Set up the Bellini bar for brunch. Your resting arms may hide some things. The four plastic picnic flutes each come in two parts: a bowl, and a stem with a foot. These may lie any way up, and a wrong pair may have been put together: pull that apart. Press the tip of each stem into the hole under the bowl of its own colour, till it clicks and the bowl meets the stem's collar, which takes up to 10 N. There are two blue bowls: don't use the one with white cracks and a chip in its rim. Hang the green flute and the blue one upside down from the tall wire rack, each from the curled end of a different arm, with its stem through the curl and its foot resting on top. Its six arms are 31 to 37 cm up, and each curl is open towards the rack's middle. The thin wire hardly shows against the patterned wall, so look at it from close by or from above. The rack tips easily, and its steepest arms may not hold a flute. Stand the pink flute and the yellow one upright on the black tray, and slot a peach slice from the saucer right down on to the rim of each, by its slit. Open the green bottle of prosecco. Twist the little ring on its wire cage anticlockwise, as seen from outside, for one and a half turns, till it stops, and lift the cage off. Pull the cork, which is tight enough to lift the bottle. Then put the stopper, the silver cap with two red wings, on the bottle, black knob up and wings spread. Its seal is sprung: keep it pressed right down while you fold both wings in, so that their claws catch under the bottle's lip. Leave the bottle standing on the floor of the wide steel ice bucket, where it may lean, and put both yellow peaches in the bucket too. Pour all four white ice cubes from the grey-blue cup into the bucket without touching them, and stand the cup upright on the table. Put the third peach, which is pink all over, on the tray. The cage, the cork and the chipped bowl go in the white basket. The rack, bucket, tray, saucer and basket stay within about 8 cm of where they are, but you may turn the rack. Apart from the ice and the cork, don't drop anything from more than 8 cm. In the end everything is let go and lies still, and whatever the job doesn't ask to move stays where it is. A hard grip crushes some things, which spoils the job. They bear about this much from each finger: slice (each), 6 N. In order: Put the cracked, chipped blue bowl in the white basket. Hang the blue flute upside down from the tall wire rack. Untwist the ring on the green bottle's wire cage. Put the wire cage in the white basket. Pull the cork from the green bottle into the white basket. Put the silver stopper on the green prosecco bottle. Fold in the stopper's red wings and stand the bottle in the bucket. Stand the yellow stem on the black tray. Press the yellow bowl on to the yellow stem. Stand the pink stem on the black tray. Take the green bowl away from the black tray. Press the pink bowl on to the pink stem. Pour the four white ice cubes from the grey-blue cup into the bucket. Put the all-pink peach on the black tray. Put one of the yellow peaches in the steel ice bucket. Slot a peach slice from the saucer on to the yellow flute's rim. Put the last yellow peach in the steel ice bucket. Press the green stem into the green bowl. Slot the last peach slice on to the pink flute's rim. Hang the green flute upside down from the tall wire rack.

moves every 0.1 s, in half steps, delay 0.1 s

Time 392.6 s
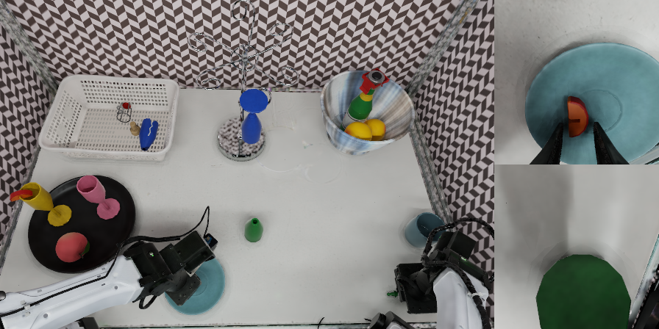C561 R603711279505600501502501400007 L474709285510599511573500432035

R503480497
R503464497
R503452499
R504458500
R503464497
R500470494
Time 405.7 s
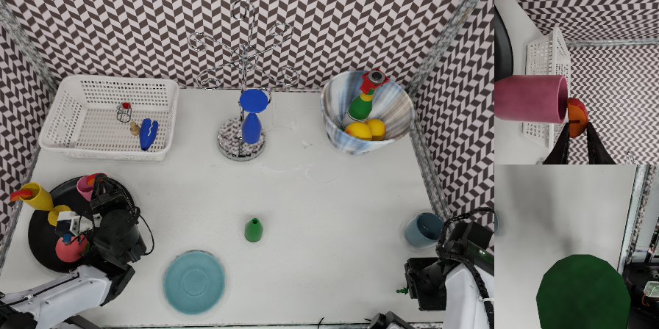C561 R603699278506600499501499400007 L427671333450506586498400506020

hold
hold
hold
hold
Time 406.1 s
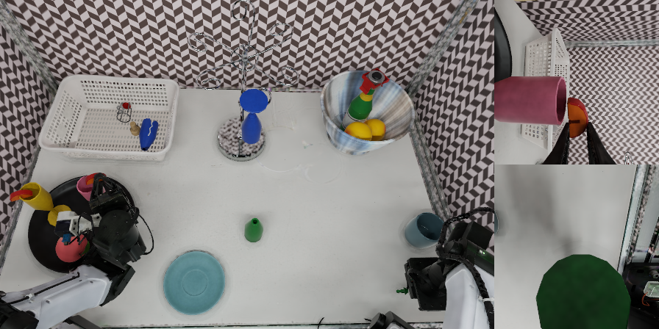C561 R603699278506600499501499400007 L427671333449506586499400506020

hold
L502504501
L500508500
L500512500
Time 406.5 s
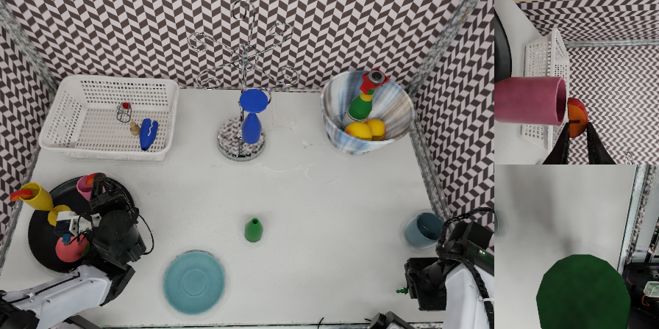C561 R603699278506600499501499400007 L427671333449506586499400506020

L500510500
L500508500499500497500
L502506501
L502504501
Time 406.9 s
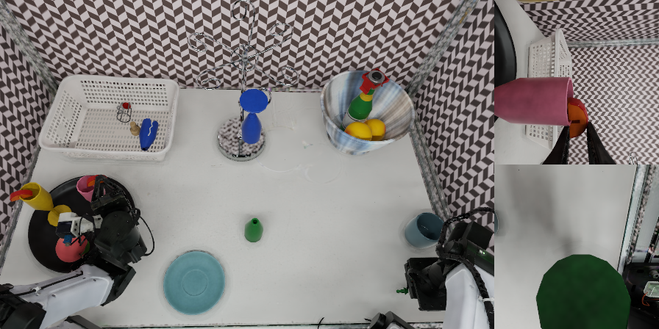C561 R603699278506600499501499400007 L426673333449506586500400507020

L502504501
hold
hold
L500506500
L500510500
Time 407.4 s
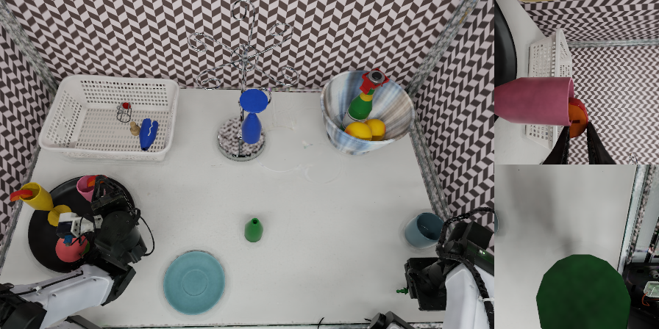C561 R603699278506600499501499400007 L426673333449506586499400507020

L500512500
L500510500
L500506500
L500508500
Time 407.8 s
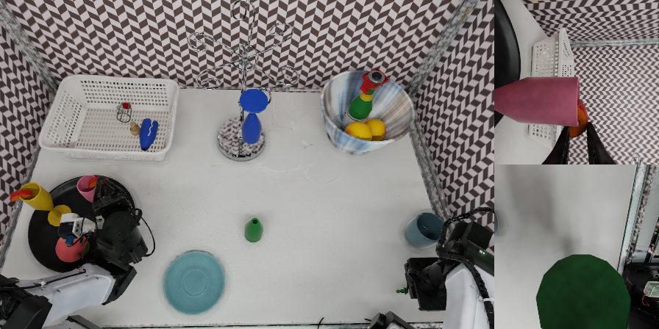C561 R603699278506600499501499400007 L427675333449507586498400507020

L499508497
L499508497
L499508497
L499508497
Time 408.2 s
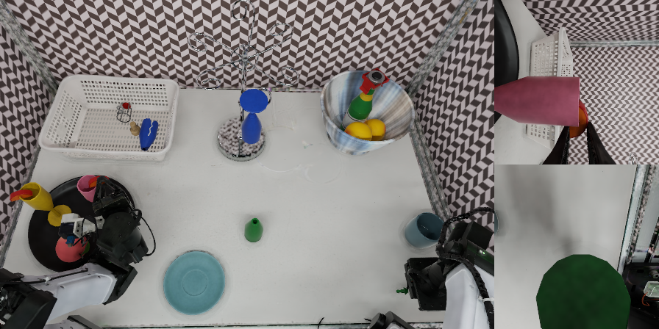C561 R603699278506600499501499400007 L427675333449506586498400506020

L499508497497500503516
L499508497497500503516
L499506497497500501510
hold
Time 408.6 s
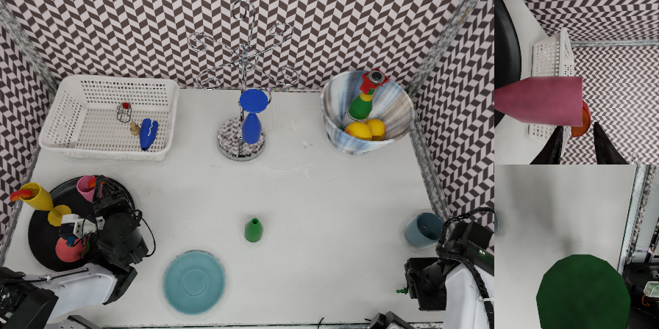C561 R603699278506600499501499400007 L427676333449507586498400507035

hold
hold
hold
hold
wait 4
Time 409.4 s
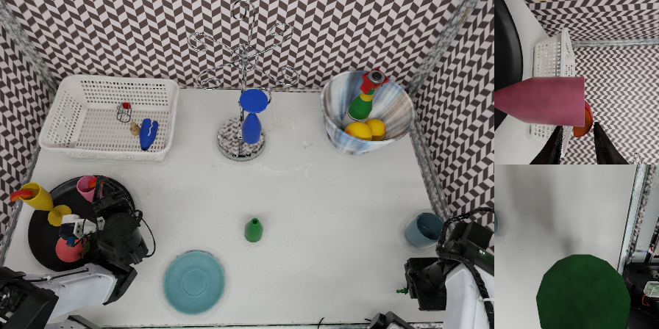C561 R603699278506600499501499400007 L427677333449507586499400508035

hold
hold
hold
hold
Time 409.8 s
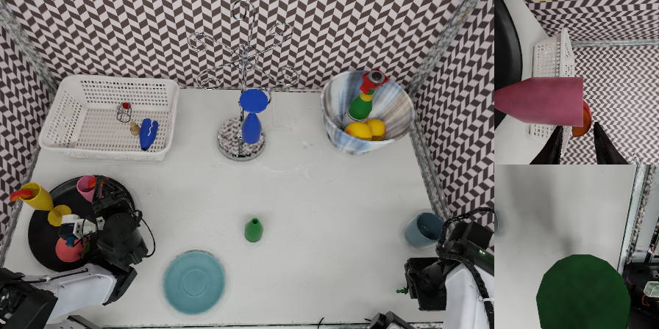C561 R603699278506600499501499400007 L426676333449507586498400507035

hold
L513498501
L526498500
L537492494
L541484489
L541474480
L542464472503494499500
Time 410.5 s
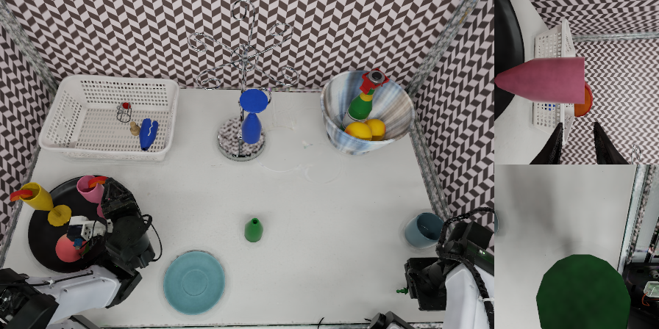C561 R603699278506600499501499400007 L434676331452508588499400508035

L534472480495502511500
L527488492487510525500
L521500502480516537500
L528504505475524544500
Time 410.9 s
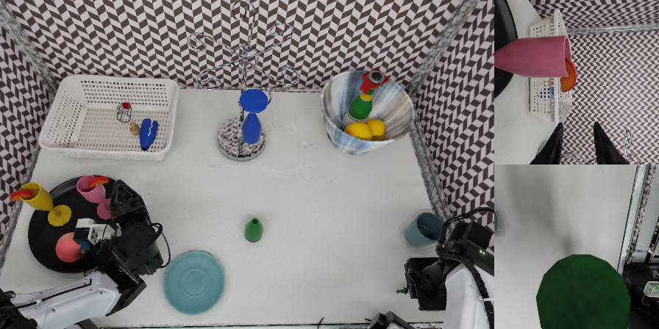C561 R603699278506600499501499400007 L439672328456506589505401510035

L530506506476530548500
L534508506477534549500
L536512506479534552500
L540510508480536552500
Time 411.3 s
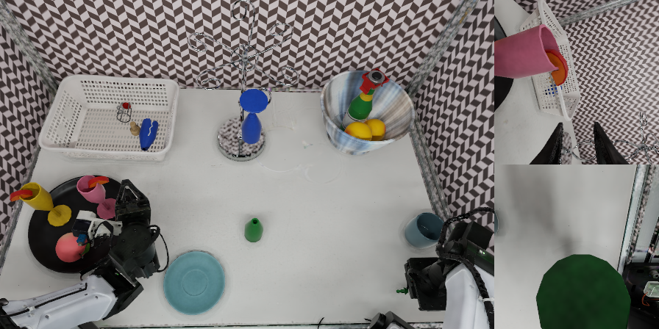C561 R603699278506600499501499400007 L442673329467508594527405518035

L540504508483536551500
L540500508487536551500
L538502507489536552500
L538506507489536552500
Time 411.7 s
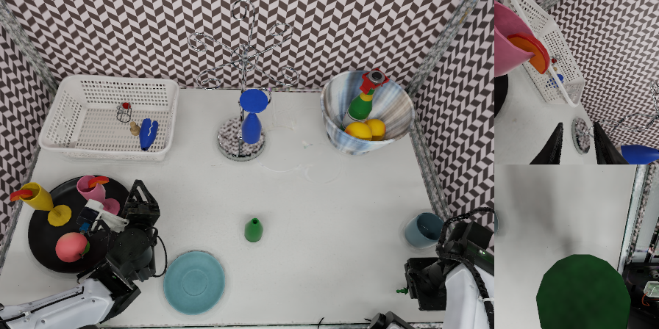C561 R603699278506600499501499400007 L448674329482510598551416518035

L538504507494538552500
L540500508496538550500
L539502505500538552500
L541498506503538551500
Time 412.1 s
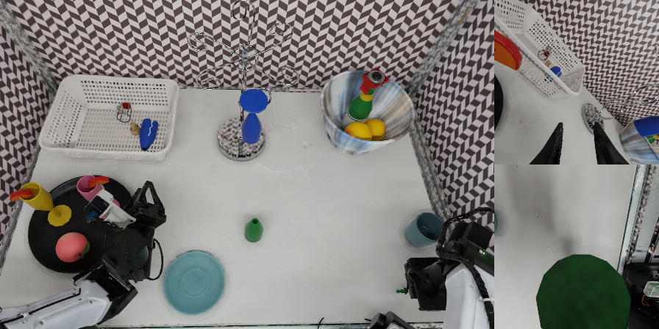C561 R603699278506600499501499400007 L452676330497512599571431511035

L541496506506538552500
L543494507507538551500
L543496507510538550500
L543498505512538550500
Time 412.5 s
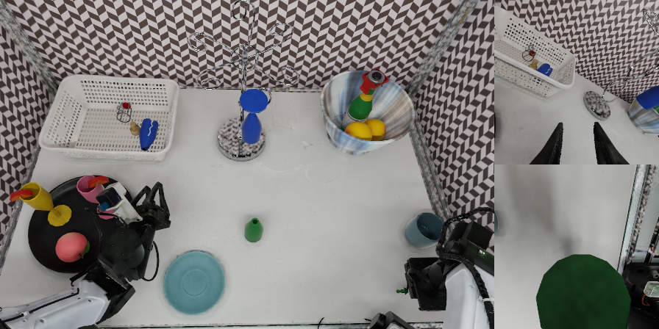C561 R603699278506600499501499400007 L457676331511512599586449497035

L543498505514538549500
L543496505519538549500
L542492504521538548500
L542490504523538549500
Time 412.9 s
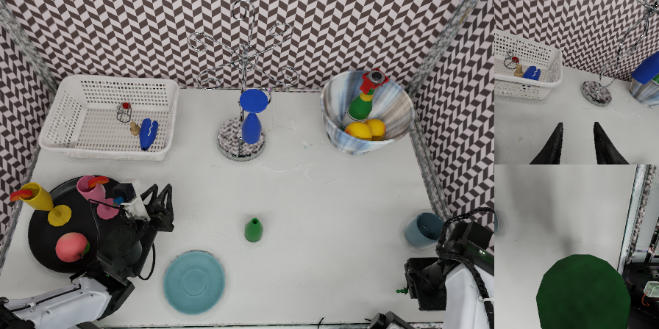C561 R603699278506600499501499400007 L461678332525513596593470480035

L542488502524538547500
L544486503527538546500
R492474514508488492493 L543486505528538542500
R482450527514478486493 L543482507531536539500
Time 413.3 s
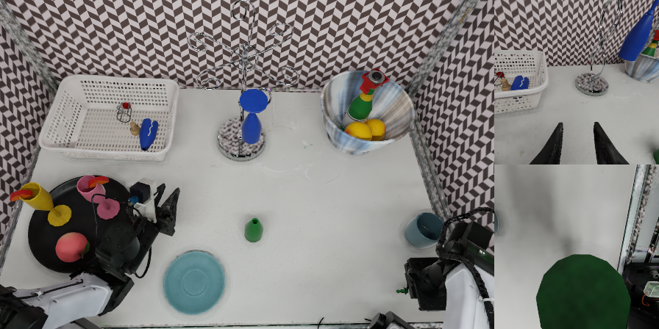C561 R603699279506600499502499400007 L466680331539515591592492462035

R482446527517480485493 L536474508529530529500
R480440526518482484493 L537468511534530527500
R475440524516480483493 L537464511536530528500
R478450521512482486493 L532468511532524522500
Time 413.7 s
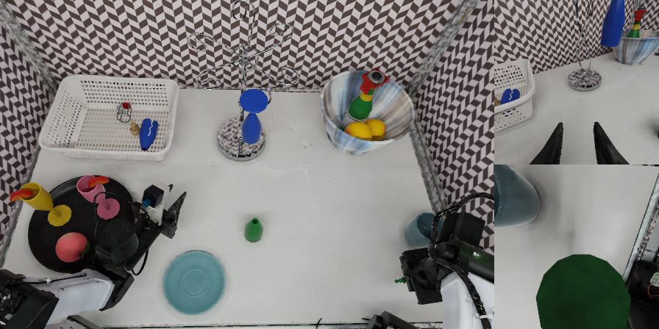C561 R598690285513598512519509402007 L470682331549514586586510449035

R477446525516484483493 L533468509533526525500
R472444525517484481493 L534468512537528526500
R475452524516486483493 L530472512532524522500
R472448525518488482493 L530474510534526523500
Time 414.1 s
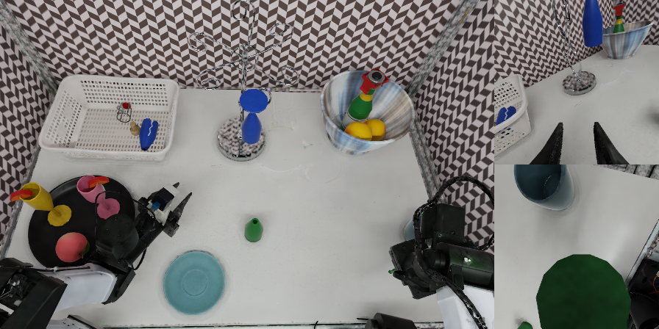C561 R591681290517596524536516408007 L473681332558513581577525441035

R470450526519488480493 L533476509538528524500
R472456525518488482493 L528476510533524520500
R469454528521490481493 L531476509536524522500
R466454529522490479493 L532474507540526523500
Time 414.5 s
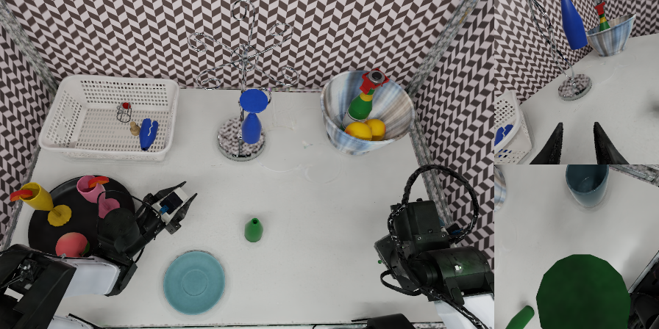C561 R585674293521592534548520415007 L477681332565512575566539436035

R470460526521492481493 L527476509535522519500
R466462529524494480493 L526478511537524520500
R461462531526492478493 L529478508539526521500
R464466528523492481493 L527480509535522519500
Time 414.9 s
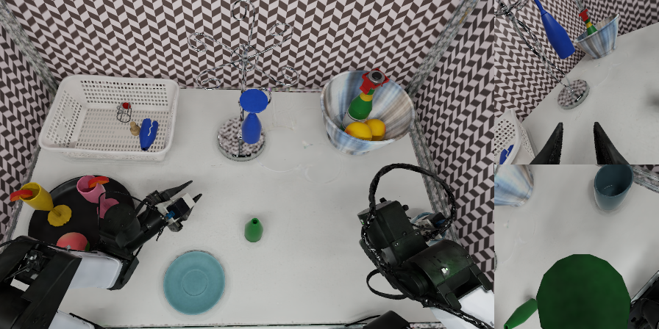C561 R575669297523587545562522425007 L480681333572510568554554435035

R461466531527492481493 L527484507537524520500
R454466533530490480493 L527486507542526519500
R457468530527488483493 L523488507536522517500
R451470534528488484493 L526488506539524516500
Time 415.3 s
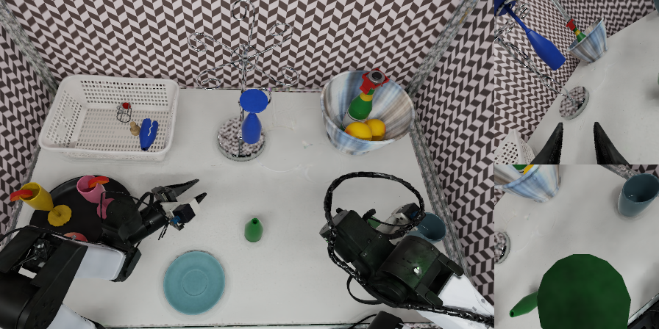C561 R565666300524580555573522436007 L483682333579508561541566438035

R446472536531486483493 L528484505542526518500
R450472531530486486493 L526486506537522515500
R442474535531484487493 L524488506539522516500
R437474537532482485493 L526492504541524517500
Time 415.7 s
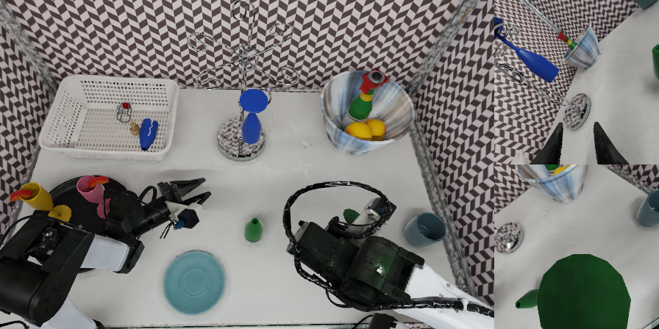C561 R557665303525573564581520445007 L486680333584506554530578445035

R443476533530484486493 L522496505535522515500
R435480536531480487493 L524496506538522514500
R430480538532478485493 L524496504540524512500
R439482533528480486493 L522496505537520511500
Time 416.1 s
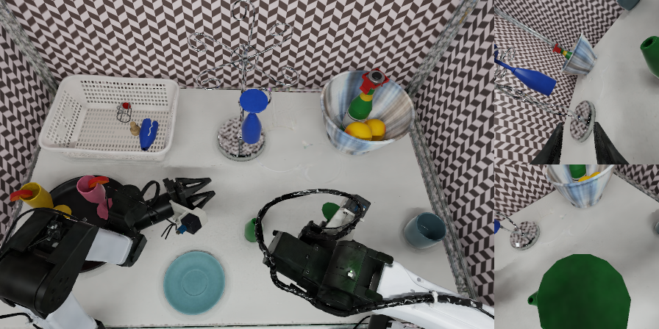C561 R546664306521564574588520458007 L489681333589505545518587455035

R433490535529478482493 L522498505538522512500
R429492535530474480493 L522496505542524513500
R439494531527478483493 L519498506537520511500
R435504531528476479493 L522502505539520510500
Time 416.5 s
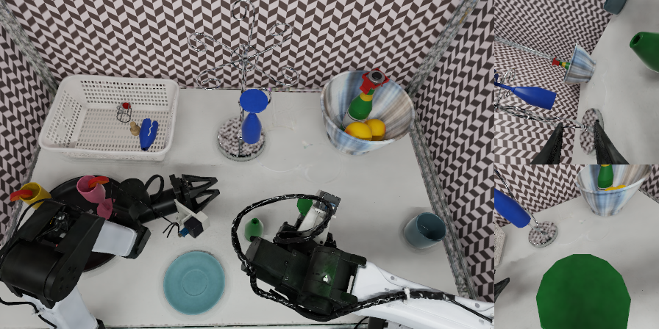C561 R535664310515554583595517472007 L492680334593502536510595469035

R429506535530474480493 L523508503539522510500
R438506529527478481493 L520508504533520509500
R432510533529476482493 L523504503537522509500
R432510534528474484493 L523502501538522507500
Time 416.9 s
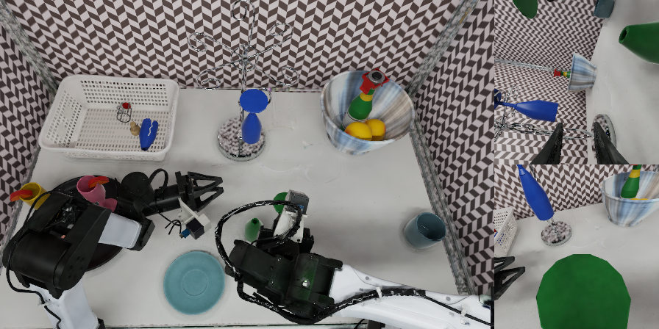C561 R525667313508545589599509487007 L495680334596501528503599484035

R439512531526478485493 L521510502534520508500
R450514527524480488493 L514514502521514507500
R460512522523484492493 L509512499511510505500
R471516518522486494493 L506510500506506502500
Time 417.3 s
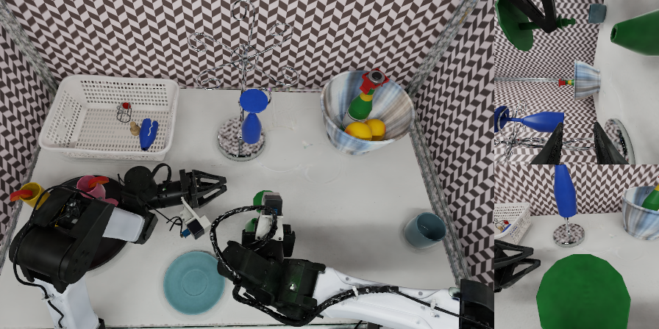C561 R518673317500537593600501500007 L497680334598501522500600497035

R475512518519490497493 L507508503
R483502515515494500493 L507508505
R488500512511498505493 L504508506
R496504509508500506493 L504508506
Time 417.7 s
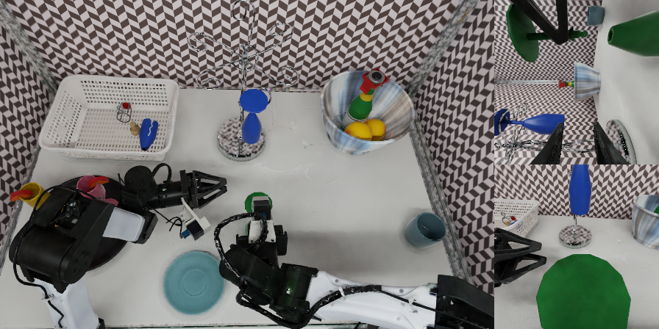C561 R514675318495532594600498506007 L497680334598501521500600498035

R501514507507502503493 L504508506
R504518506 L507508505
R504518506 L506508507
R504514506505502504493 L506508507
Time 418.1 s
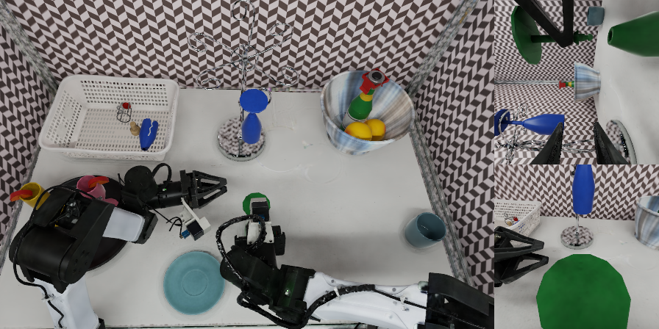C561 R514678318494531595600497507007 L497680334598501521500600498035

R504508506505502504493 L504508506
R505504504503504503493 L506508507
R505502504 L506508507
R505502504 L506508507
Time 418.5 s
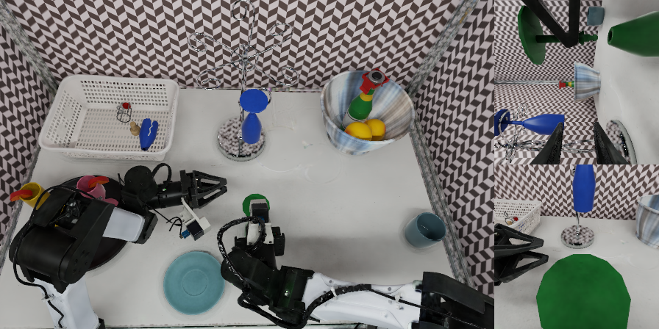C561 R514679318494531595600498507007 L497680334598501521500600498035

R507502505 L504508506
R507502505 L504508506
R507502505 L504506506
R505502504 L505506504
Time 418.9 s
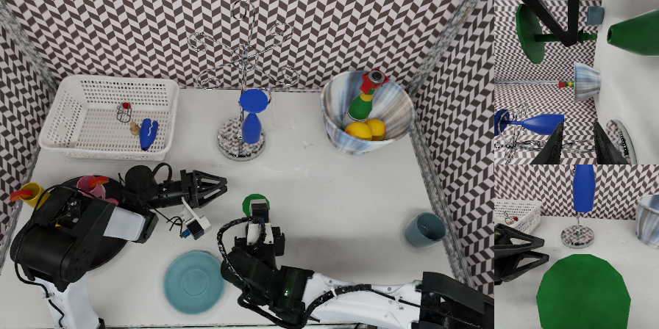C561 R514679318494531595600498507007 L497681334598501521500600498035

R505502504 L503506503
R505502504 L503506503
R505500504 L503506503
R505498504 L503506503
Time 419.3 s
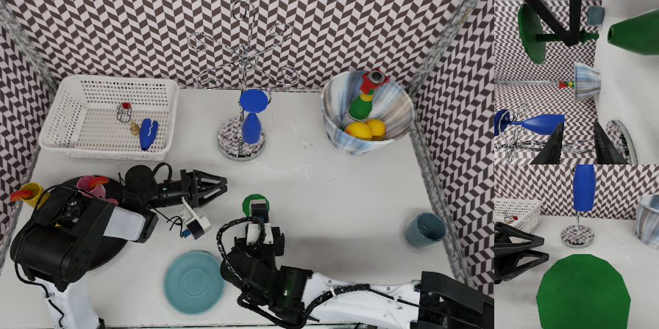C561 R514679318494531595600497507007 L497681334598501520500600499035

R505500504 L503506503
R505500504 L503506503
R505500504 L503506503
R505498504 L502504501
R503498503
R503500503
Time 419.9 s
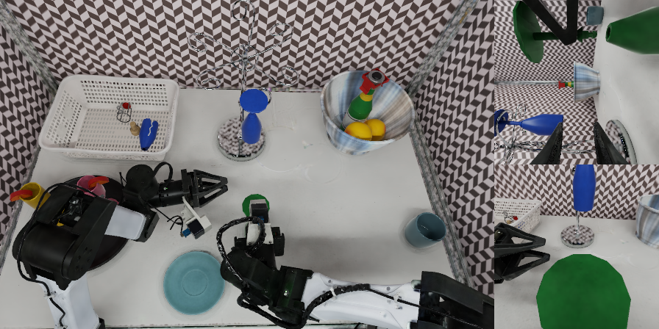C561 R514679318494531595600497507007 L497681335598501520499600498035

R503500503
R506504502
R506510500
R507514499
R510518498
R509514499505504504493
R506506500504504506493
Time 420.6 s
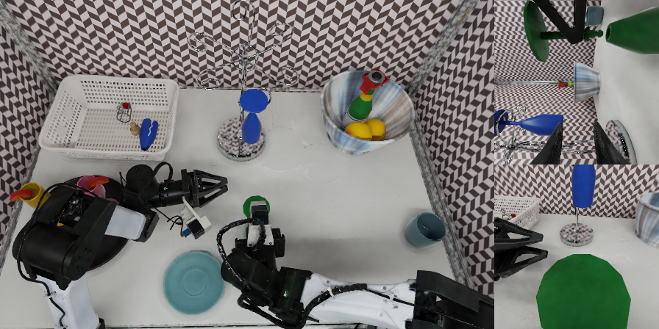C561 R515681318495531595600496507007 L497681335598501520499600498035

R504500502504502506493
R504498502504502506493
R504498502503502503493
R504500502
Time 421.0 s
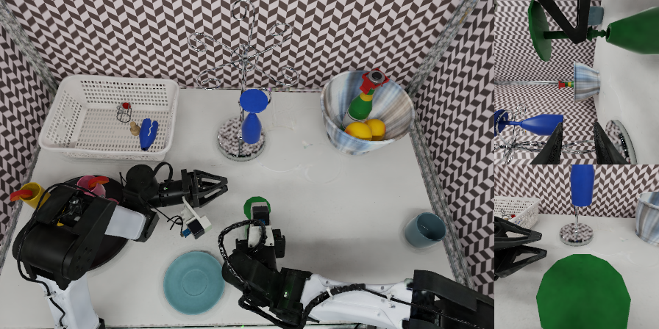C561 R515682318495531595600497506007 L497681335598501520499600498035

R504500502
R504500502
hold
hold
R504500502
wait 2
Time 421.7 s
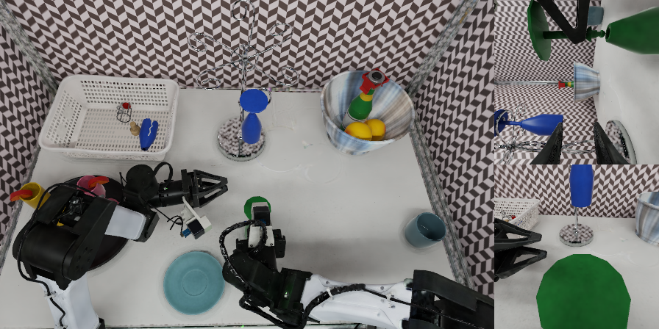C561 R515681318495530595600498506007 L497681335598501520499600498035

hold
hold
R501506498
R501512498
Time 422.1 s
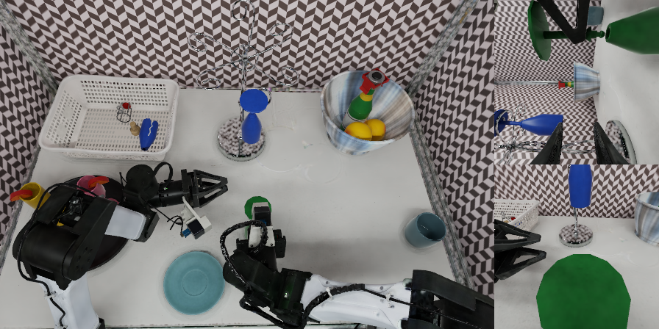C561 R515682318495530595600499505007 L497681335598501520499600498035

R501518498
R498520499
R499528497
R497536497
